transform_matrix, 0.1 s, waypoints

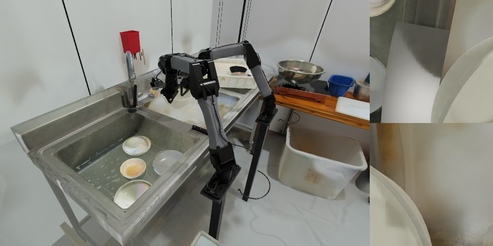R 442 -53 200, 37 18 -91, -2 -98 -20, 59. L 428 106 219, 23 -16 -96, 17 -96 20, 7. Camera -193 848 707, 48 -68 -55, -82 -58 0
right matrix: 0.930 -0.024 0.366 0.442 -0.096 -0.979 0.179 -0.053 0.354 -0.202 -0.913 0.200; gripper: 0.059
left matrix: 0.959 0.172 0.226 0.428 0.212 -0.963 -0.164 0.106 0.189 0.205 -0.960 0.219; gripper: 0.007

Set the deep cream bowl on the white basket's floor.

right matrix: 0.922 -0.021 0.386 0.443 -0.114 -0.969 0.218 -0.054 0.370 -0.245 -0.896 0.209; gripper: 0.048
left matrix: 0.960 0.174 0.220 0.427 0.212 -0.964 -0.161 0.107 0.184 0.201 -0.962 0.217; gripper: 0.000
